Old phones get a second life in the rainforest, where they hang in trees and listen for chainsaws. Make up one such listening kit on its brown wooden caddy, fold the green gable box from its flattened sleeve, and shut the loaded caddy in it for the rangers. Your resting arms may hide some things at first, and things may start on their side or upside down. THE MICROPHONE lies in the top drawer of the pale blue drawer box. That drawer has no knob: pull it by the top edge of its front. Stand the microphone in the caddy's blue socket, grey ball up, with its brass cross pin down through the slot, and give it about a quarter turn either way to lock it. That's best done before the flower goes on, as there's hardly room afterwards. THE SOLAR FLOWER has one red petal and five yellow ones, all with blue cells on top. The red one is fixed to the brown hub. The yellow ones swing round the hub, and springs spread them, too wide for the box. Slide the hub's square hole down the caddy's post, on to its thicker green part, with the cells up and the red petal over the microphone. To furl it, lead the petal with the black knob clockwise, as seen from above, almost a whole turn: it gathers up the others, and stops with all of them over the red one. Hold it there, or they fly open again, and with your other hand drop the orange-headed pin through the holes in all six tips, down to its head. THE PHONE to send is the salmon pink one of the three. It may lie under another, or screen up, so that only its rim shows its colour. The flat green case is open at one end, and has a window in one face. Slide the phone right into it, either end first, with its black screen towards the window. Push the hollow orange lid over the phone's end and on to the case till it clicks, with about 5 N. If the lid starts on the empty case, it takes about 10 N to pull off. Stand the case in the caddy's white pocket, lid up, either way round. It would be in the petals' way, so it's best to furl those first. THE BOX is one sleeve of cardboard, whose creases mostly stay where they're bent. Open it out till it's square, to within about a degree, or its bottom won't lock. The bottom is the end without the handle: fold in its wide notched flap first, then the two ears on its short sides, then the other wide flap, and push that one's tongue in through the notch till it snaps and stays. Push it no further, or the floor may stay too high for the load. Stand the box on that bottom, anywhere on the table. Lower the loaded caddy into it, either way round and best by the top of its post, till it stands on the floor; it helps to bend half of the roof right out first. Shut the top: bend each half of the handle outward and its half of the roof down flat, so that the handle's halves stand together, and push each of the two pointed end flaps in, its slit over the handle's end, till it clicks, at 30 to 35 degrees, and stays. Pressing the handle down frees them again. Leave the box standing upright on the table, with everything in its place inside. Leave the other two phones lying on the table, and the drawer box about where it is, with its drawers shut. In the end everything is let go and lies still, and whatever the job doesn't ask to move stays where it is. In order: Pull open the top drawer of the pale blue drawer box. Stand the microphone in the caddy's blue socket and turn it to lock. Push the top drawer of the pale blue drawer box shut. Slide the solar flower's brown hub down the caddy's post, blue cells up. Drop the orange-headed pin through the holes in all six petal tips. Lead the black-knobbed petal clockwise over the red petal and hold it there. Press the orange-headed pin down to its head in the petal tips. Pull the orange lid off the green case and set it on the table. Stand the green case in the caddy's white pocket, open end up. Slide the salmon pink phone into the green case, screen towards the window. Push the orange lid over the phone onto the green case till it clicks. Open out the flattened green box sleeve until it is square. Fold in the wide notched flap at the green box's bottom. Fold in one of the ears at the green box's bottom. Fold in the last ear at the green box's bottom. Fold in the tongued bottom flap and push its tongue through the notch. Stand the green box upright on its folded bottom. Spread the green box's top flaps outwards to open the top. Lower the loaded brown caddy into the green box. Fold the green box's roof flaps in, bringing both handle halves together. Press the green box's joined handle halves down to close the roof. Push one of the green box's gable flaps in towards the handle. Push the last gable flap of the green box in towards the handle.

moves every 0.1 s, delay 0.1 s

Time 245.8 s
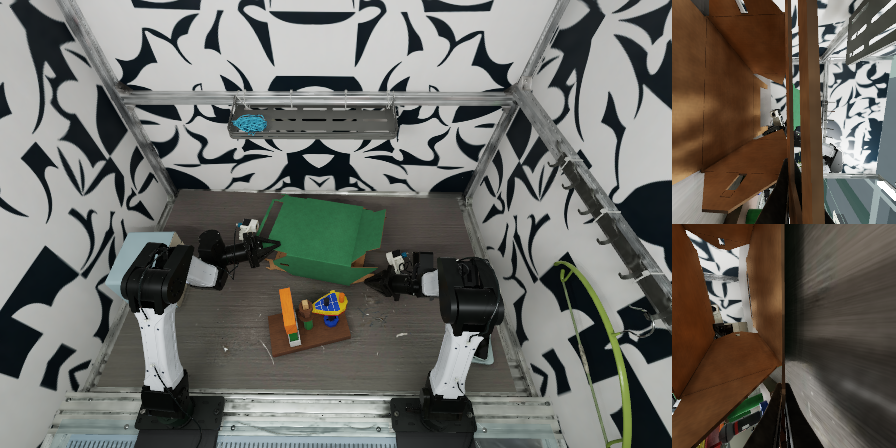C551 R524721367416545530544589490002 L459696387596502528502400499002

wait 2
R500501498
R500501497
R499501496
R499501495
R499501494
R499501493
R499501493
R499501493
R499501493
R499501493
R499500494
R498500495
R498499496
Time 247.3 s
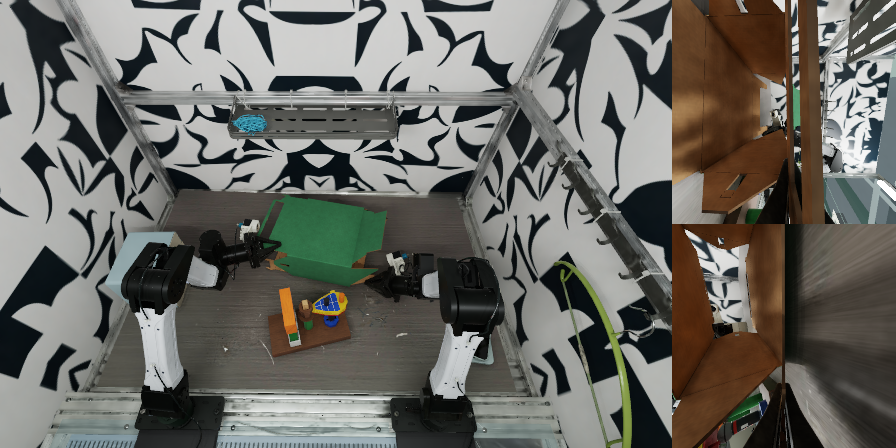C551 R524722367416545531544589489002 L460696386596502528502400499002

R498499497
R498500497
R498500498
R498500498 L499500501
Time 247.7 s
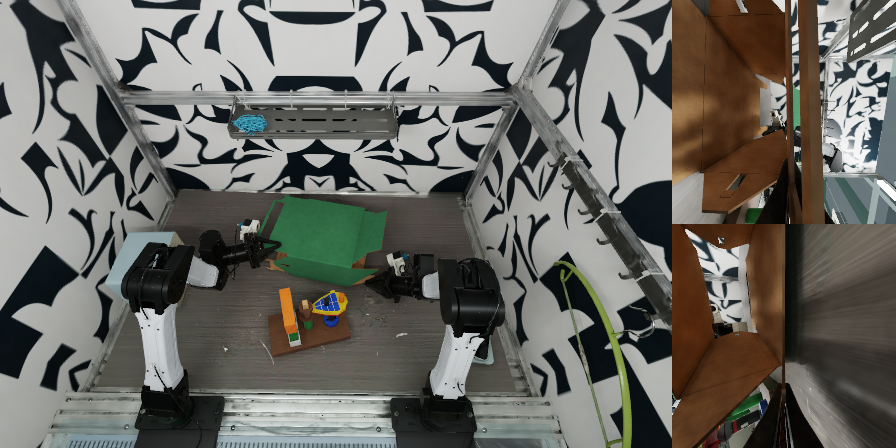C551 R524722366416545531544589489002 L460696386596502527502400499002

R498500498
R498500498
R498500498
R498500499
R498500499
R498500499
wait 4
R499500498
R499500497
R499500497
R499500497
R499500497
R499500497
R499500497
R499500498
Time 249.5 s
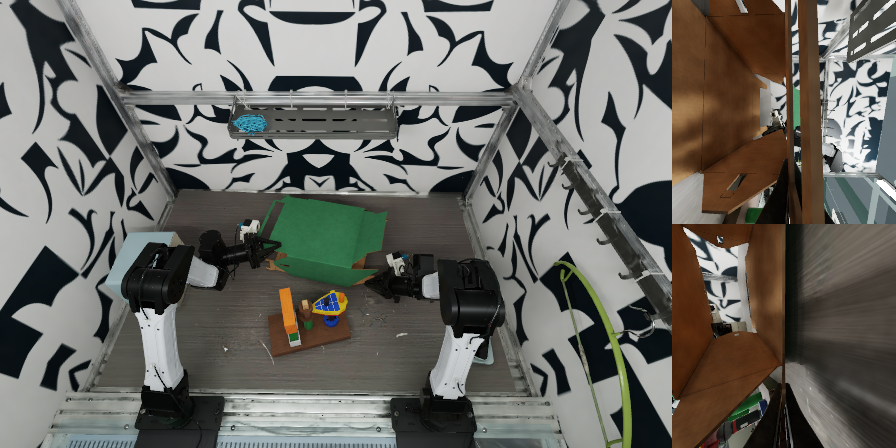C551 R524722366416546531545589489002 L460696386596502527502400499002

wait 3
R499500498
R499500498
hold
hold
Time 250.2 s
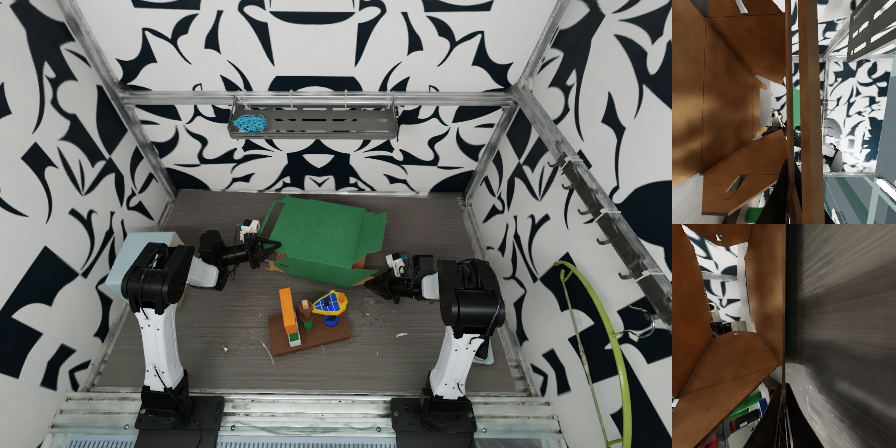C551 R523722365416546530545589489002 L460696386596502527502400499002

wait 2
R500499499
hold
R500499499500500501514
R500499499500500501512
R501500501500500500509
R512507509500506495500
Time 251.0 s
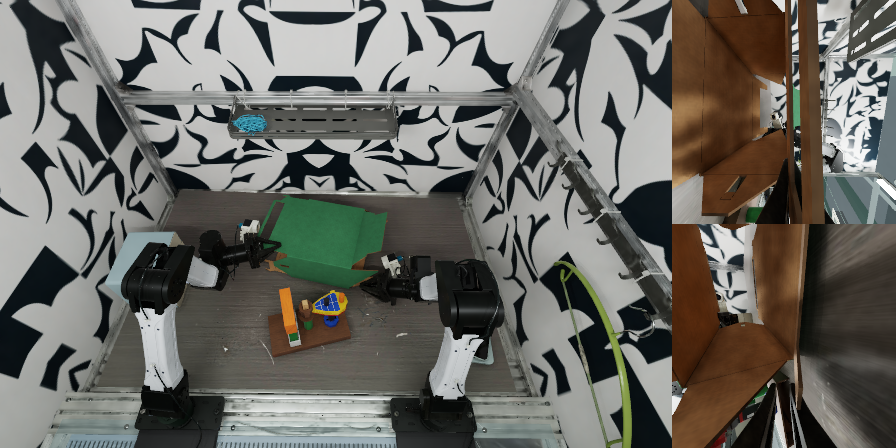C551 R519719362412540525539592492014 L460697386596502527502400499002

R515511512500508492500
R514511512500507492500
R513511511500507492500
R510510509500506493500
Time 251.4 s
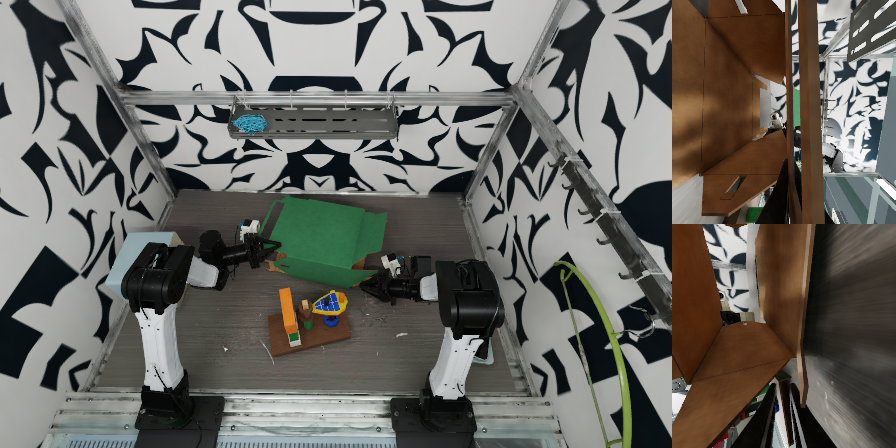C551 R520719362412540525539592492014 L460697386596502527502400499002

R517505506500504494500
R524499503500503496500
R529494506500502497487
R527489509501500498487
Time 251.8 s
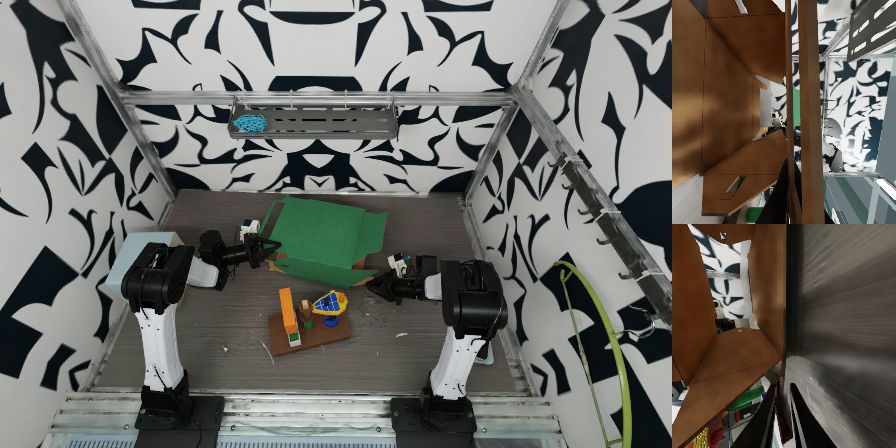C551 R526721364415544530543590489009 L460697386596502527502400499002

R516487518500497500500
R512487528500497500500 L498500500
R498483529499495503500 L498500499
R484479523498492506500 L499499498
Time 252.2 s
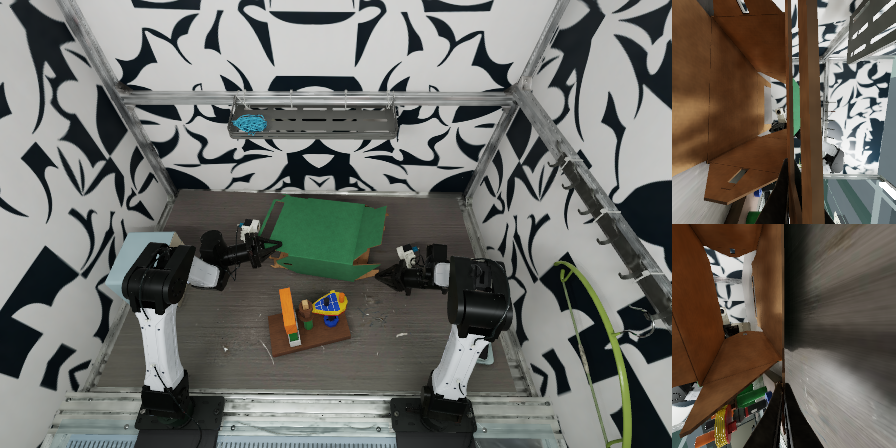C551 R532716371416545530544589490002 L460697386596502529502400498002

R473475513496488509499 L499499498
R466471508495485511499 L501499498
R470477491495482507499 L504499496499503500498
R475482472495480505499 L508498493500505500498
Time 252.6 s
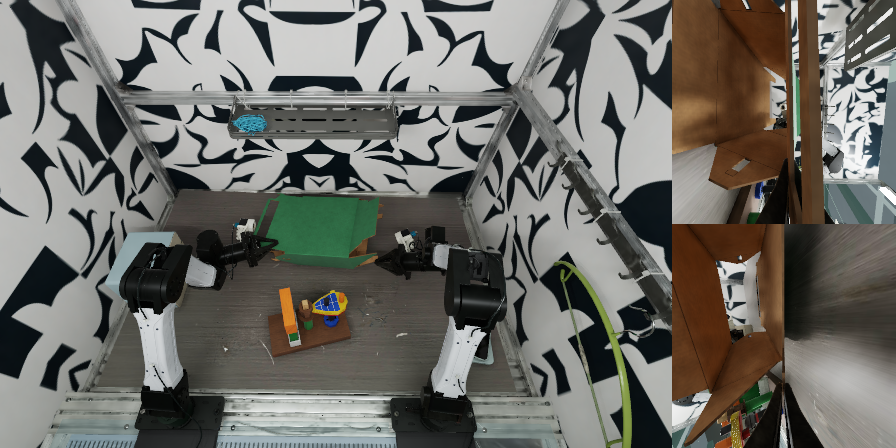C551 R531711380415547525546588491002 L457697388595502533502400500002

R478487457494478503499 L510498491500506500498
R479491451494477502499 L510498492501506500498
R479491451495481505499 L507497495501504500498
R478491451495485507499 L504497499
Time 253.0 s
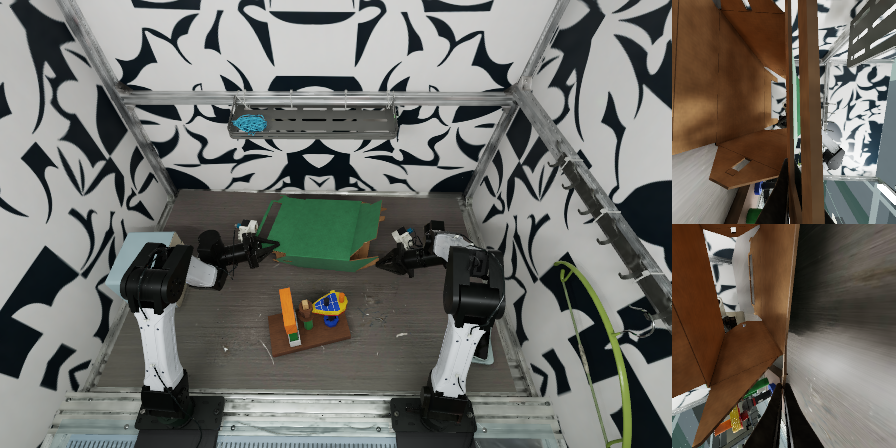C551 R532710374417554513554584496003 L459697386596502528502400501002

R477490461496489509499 L500497502
R477486470496491510499 L498497505
R488483490497494510499 L495497508501495500498
R498484504497496510499 L495497509501495500498
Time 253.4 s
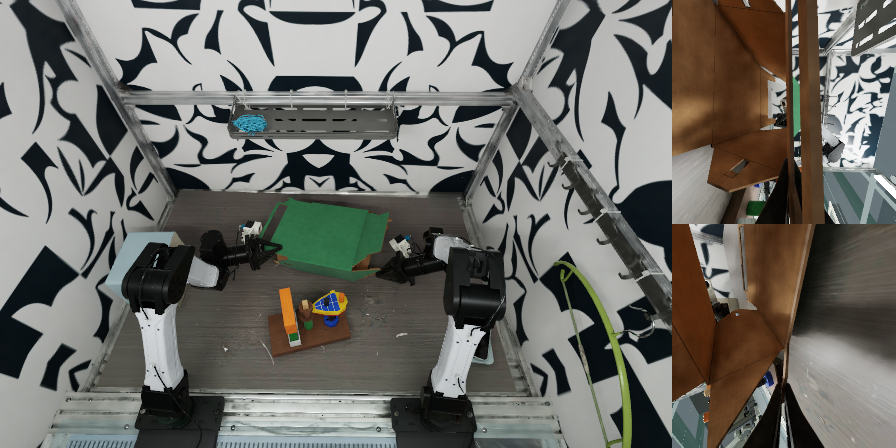C551 R532711368417555507555583498003 L461697384597502523502400500002

R498484506497496510499 L495498509501495500498
R502493516497502509499 L495498507501496500498
R505500524497508507499 L495498505
R510503534497513506499 L495498503
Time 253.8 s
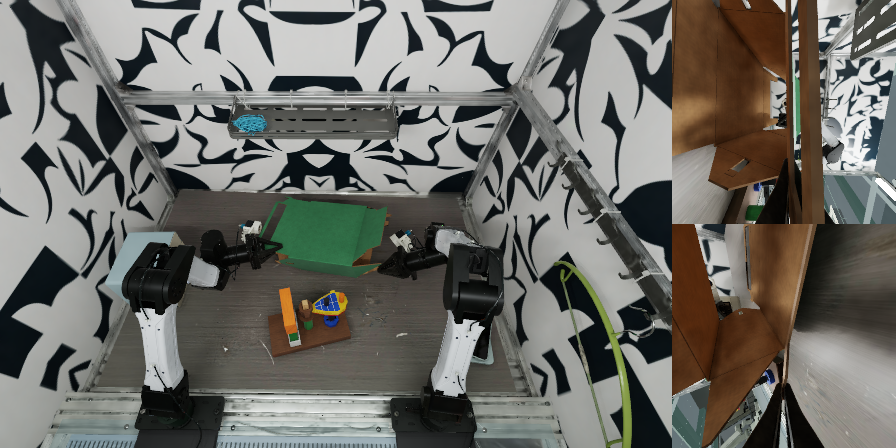C551 R533710371416555505555584499003 L461697385597502525502400501002

R513506545497517504499 L496498502
R516510550497519502499 L497498501
R519513553497519499499 L498497499
R517513541498515498499 L497497499
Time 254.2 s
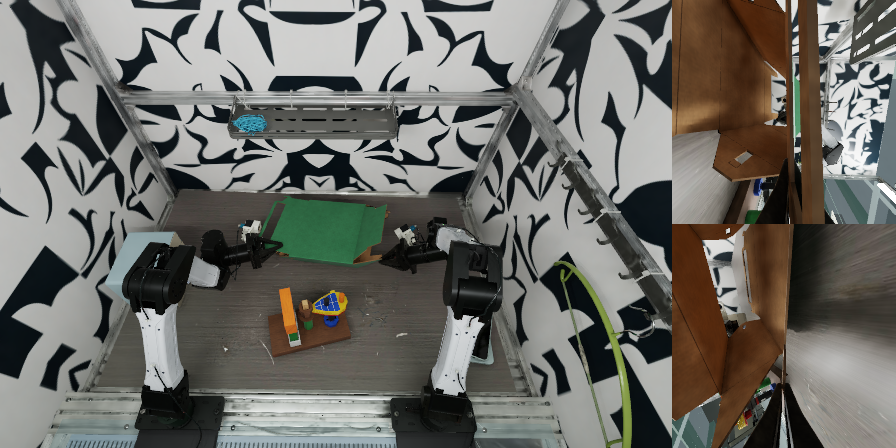C551 R535710380416552514551586490002 L461697386596503528503400501002

R520517544499516496499 L498497498
R522521548499518494499 L498497498
R525525554498519492499 L498497498
R526526548498518490499 L498497498
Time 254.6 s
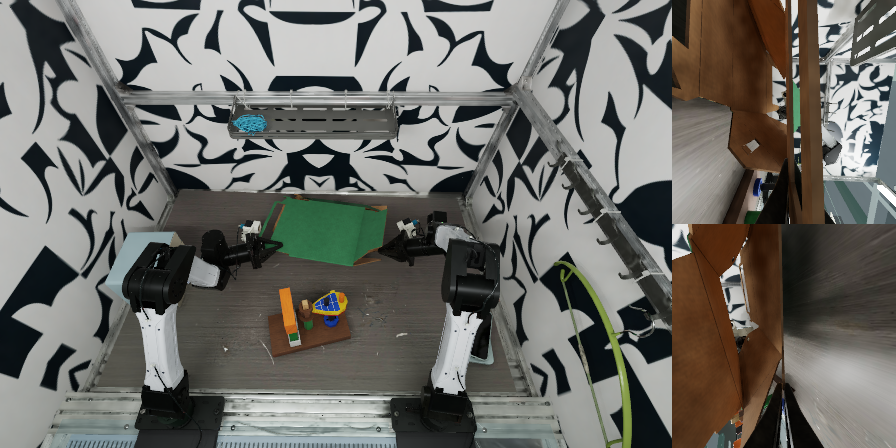C551 R534709389415548521546588485002 L461698387596503529503400502002

R528528546498518489499 L498496497503502500498
R530529543498519488499 L499496496503503500498
R531530544499519487499 L499496495503504500498
R533530543499519486499 L500496493503505500498
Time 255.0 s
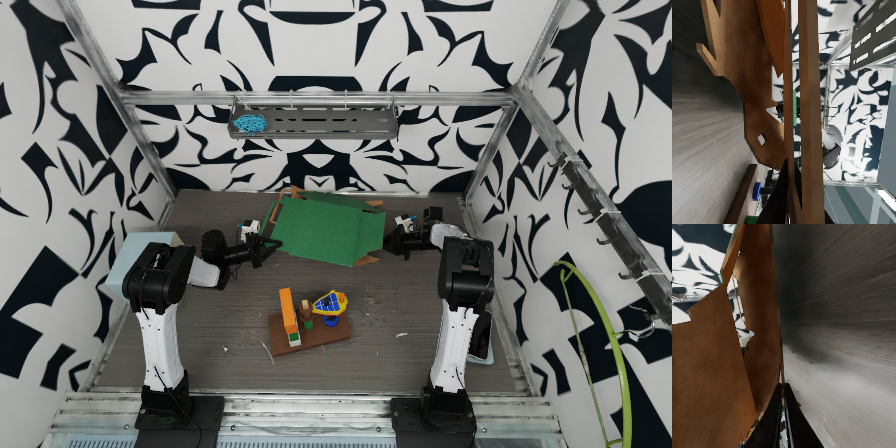C551 R533711396415546525543588481002 L460698388595504532503400503002

R535530541500519485499 L501496491503506500498
R537530540500519484499 L502496489504507500498
R538530538500519484499 L503496488504507500498
R539531539500519483499 L503496488504508500498
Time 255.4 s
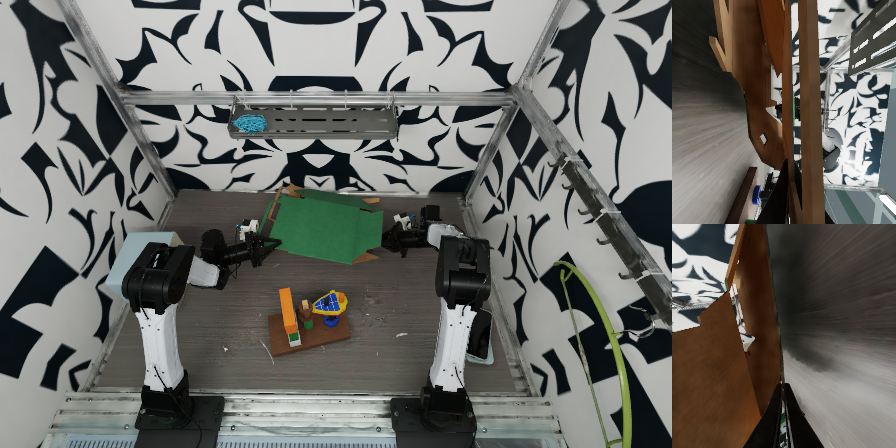C551 R531712400415545527540589478002 L459698389594504534503400503002

R540531539500519482499 L503496487504508500498
R540532539500519482499 L504495486504509500498
R541532536500519482499 L504495485504509499498
R542532534501518482499 L505495485504510499498
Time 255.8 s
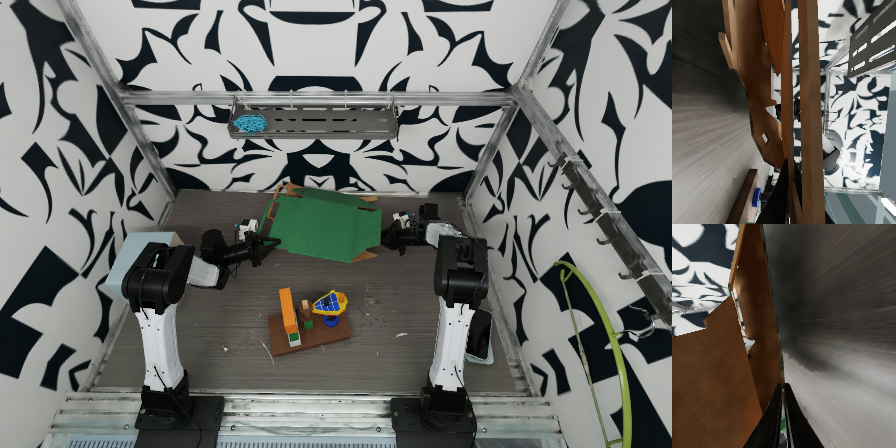C551 R531712402415545528539589477003 L459698390593504536503400504002

R543531532501518481499 L505495484504510500498
R543530532501518481499 L505495484504510500498
R543530531501518481499 L505495484504510500498
R543530531501517481499 L505495484504510500498
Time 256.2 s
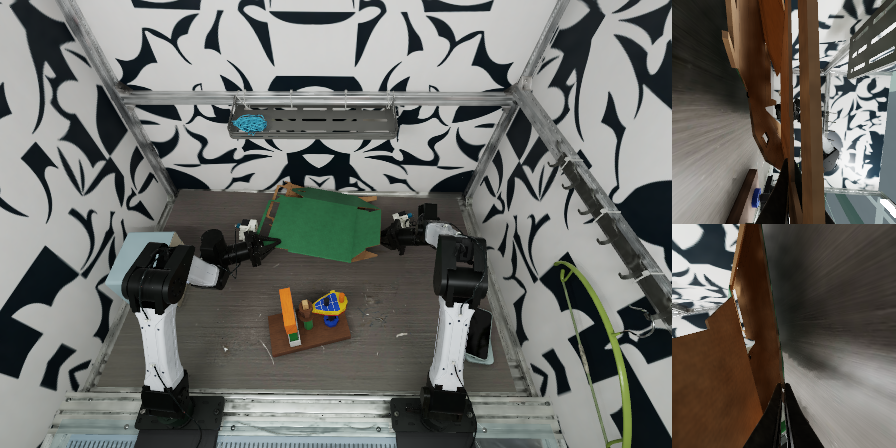C551 R531712403415545528539589476003 L459698390593504536503400504002

R543530531502517481499 L505495484505510500498
R543530531502517481499 L505495484505510500498
R543531531501517481499 L505495484505510500498
R543531531502517481499 L505495484505510500498
R543530531502517481499 L505495484505510500498
R543530531502517481499 L505495484505510500498
R543531530501517481499 L506495484505510500498
R500500500500500500499 L505495484504510500498
L505495484505510500498
R502501501 L505495484505510500498
R503502502 L506495484504510500498
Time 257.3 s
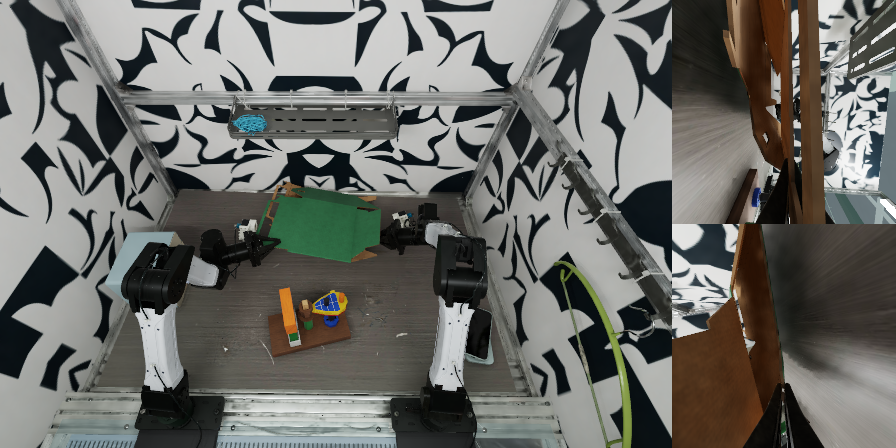C551 R530712403415545528539589475003 L458698390593504536503400504002

R504503502 L507495485504510500498
R504503502 L507495485504509500498
R505503502 L507496487504508500498
R505504503499502498499 L506496489503507500498
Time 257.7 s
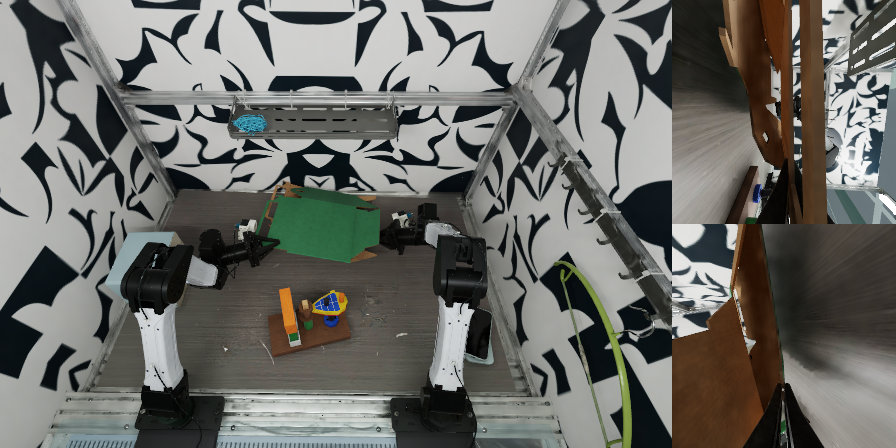C551 R530712403414544528538589477003 L458698389594504533503400503002

R505504502499502498499 L505496491503506500498
R504504503499502498499 L504497493502504500498
R504503503498503498499 L504497494502503500498
R504503503498503498499 L503497495
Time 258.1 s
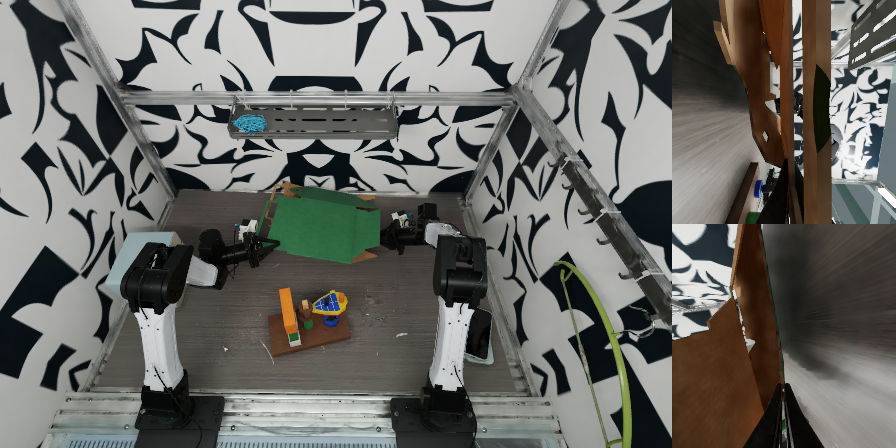C551 R530712403414544527538590478003 L458698388595503531503400502002

R504503503498503498499 L503497496
R504503503498503498499 L503497497
R504503503499502498499 L503498497
R504503503 L502498498
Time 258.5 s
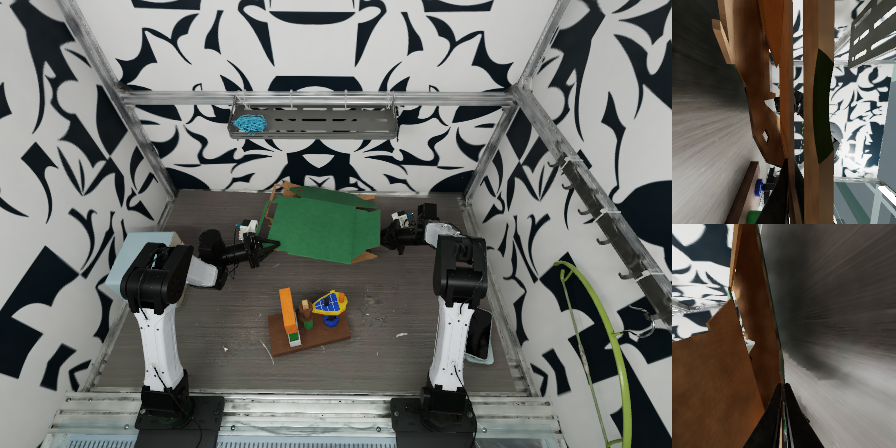C551 R530712403414544527538589477003 L459697387595503530503400501002

R504503502 L501499498
R504503502
R503503502
R503502502
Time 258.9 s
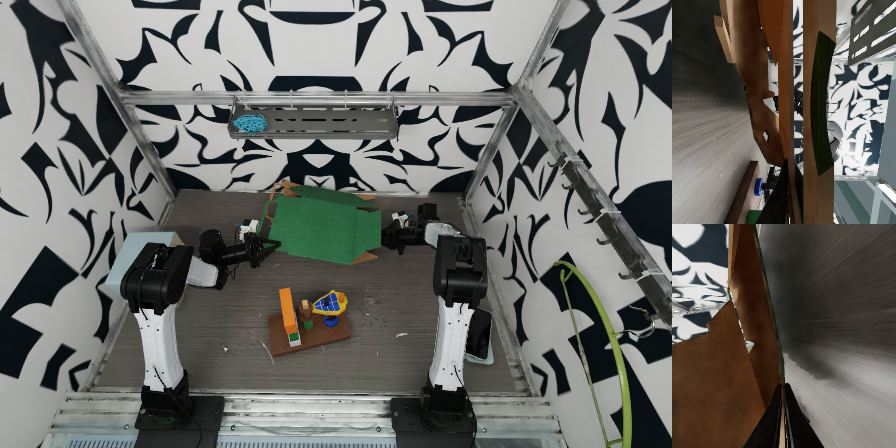C551 R530712403415544527538589476003 L459697387596503529503400500002

R503502502
R503504500 L499501500499501499498
R502505497503501497499
R501508492505501496499 L497501500
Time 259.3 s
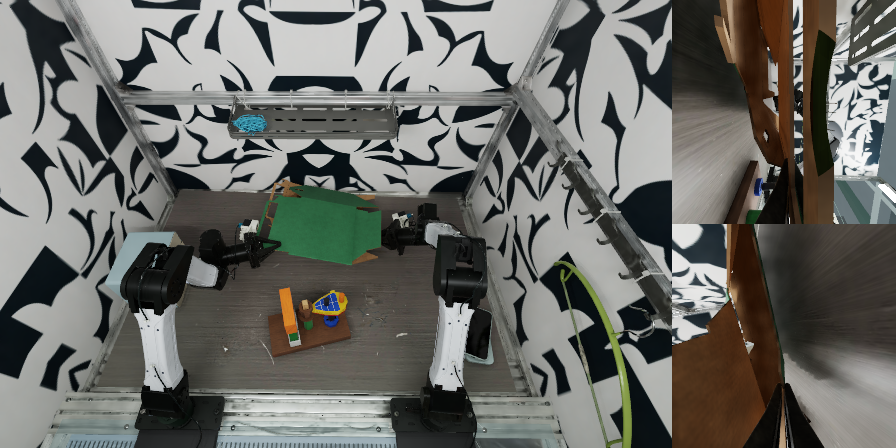C551 R530712403415544527538589475003 L459697387596503529503400500002

R501511487507500496499 L496503501499502499498
R500511482509499495499 L494503501499502498498
R499512479511498495499 L493504503498502498498
R498513475513497494499 L492506504498501498498
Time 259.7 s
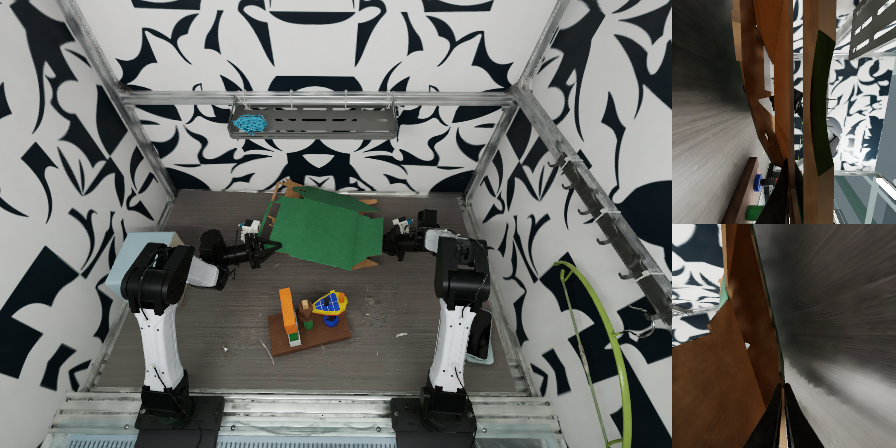C551 R530714398416545529538589474003 L460696385597502525502400499002

R498512474514497493499 L490509507497500498498
R497511473514496493499 L489510509496498498498
R497510472515495494499 L488510512495496498498
R496508472514495494498 L487508515495494499498
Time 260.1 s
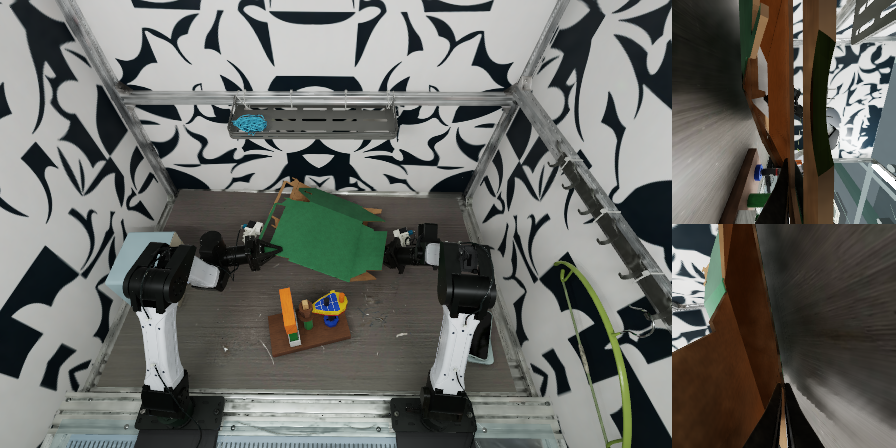C551 R530718389418546532541588476003 L461696381599500516501400497002

R495507471514494495498 L487508517494492499498
R496504471512494495498 L488507519494490499498
R496502472511493496498 L488505521494488499498
R496502478510493497498 L488506523493486499498
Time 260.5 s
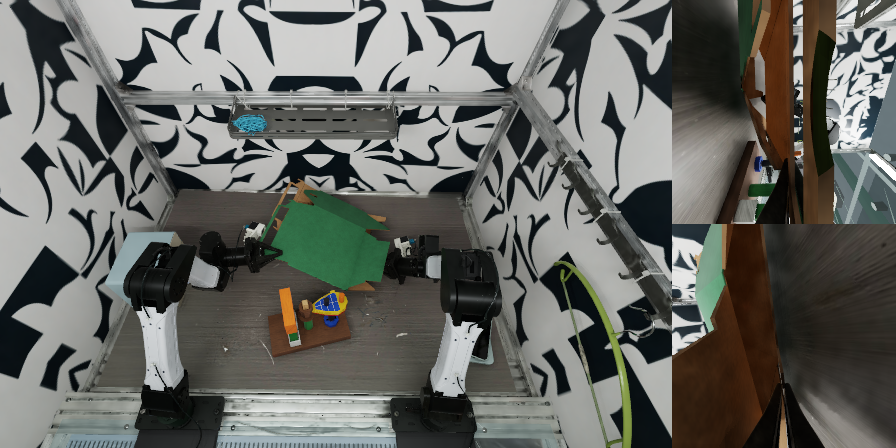C551 R530719381419547535543588480003 L461696378600500509500400496002

R495503478509492497498 L488505525492485499498
R495504477508492498498 L489505526492484499498
R495503477508492498498 L489504527492483499498
R494503478508492498498 L489504528492483499498
